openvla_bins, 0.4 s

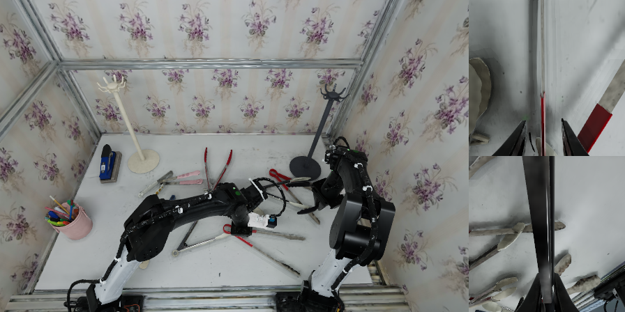R 299 176 872, -12 68 72, 45 68 -58, 11. L 42 267 890, 20 62 76, -10 78 -62, 36. Camera 891, 2 -65 -76

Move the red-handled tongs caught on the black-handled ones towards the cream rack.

128 128 128 128 128 128 0 129 130 131 128 128 128 0
